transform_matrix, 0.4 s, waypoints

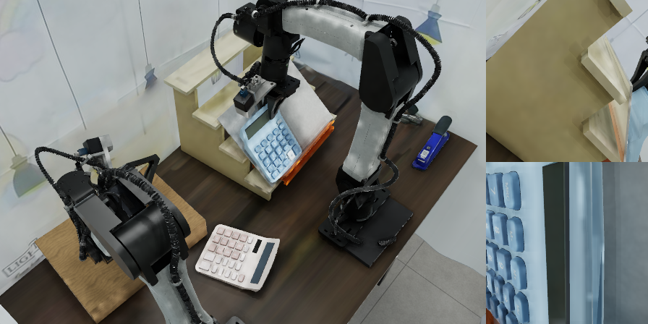R 251 -205 179, -6 19 -98, 99 10 -4, 21. L 341 54 164, 17 -99 -3, -65 -13 75, 14. Camera -199 353 881, 43 -46 -77, -73 -68 0
right matrix: -0.086 0.995 -0.056 0.251 0.977 0.095 0.189 -0.205 0.193 -0.039 -0.980 0.179; gripper: 0.021
left matrix: 0.738 -0.654 0.165 0.341 0.105 -0.130 -0.986 0.054 0.666 0.745 -0.027 0.164; gripper: 0.014

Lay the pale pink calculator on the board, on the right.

right matrix: -0.109 0.994 0.009 0.256 0.976 0.105 0.188 -0.205 0.186 0.029 -0.982 0.191; gripper: 0.042
left matrix: 0.739 -0.654 0.164 0.341 0.104 -0.129 -0.986 0.054 0.666 0.746 -0.028 0.164
